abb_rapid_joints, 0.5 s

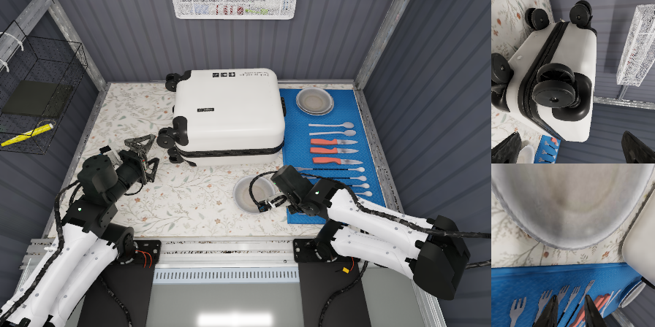R joints 49 50 25 -39 21 -69, 178 -194 62, 55 7 -83, 76 37 53, 25. L joints -16 24 18 -8 9 -87, 244 208 205, 88 -41 -23, 20 -11 97, 93. Camera -179 -47 827, 52 -1 -86, -1 -100 1
T_ROB_R: MoveAbsJ [48.9,50.2,24.9,-38.6,21.1,-69.2], vmax, fine, tool0;
T_ROB_R: g_MoveTo 25.4;
T_ROB_L: MoveAbsJ [-15.5,23.8,17.9,-7.8,9.1,-86.9], vmax, fine, tool0;
T_ROB_L: g_MoveTo 92.9;

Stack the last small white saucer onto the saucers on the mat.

T_ROB_R: MoveAbsJ [81.0,50.8,19.9,-37.4,40.3,-37.6], vmax, fine, tool0;
T_ROB_R: g_MoveTo 25.7;
T_ROB_L: g_MoveTo 93.2;
